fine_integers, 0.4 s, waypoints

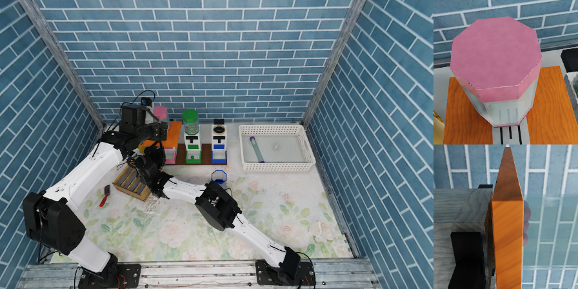R 470 175 172, 100 -7 0, 0 1 100, 6. L 470 177 272, 83 -9 -55, -13 -99 -3, 91. Camera -120 -62 867, 64 -1 -77, -1 -100 0
47027,17514,17168,12338,11591,11494,584,46994,17691,27154,27260,-2051,14741,9116

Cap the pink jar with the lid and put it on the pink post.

47013,17468,17278,12364,11510,11490,0,48523,17340,27989,27142,-943,15083,9212
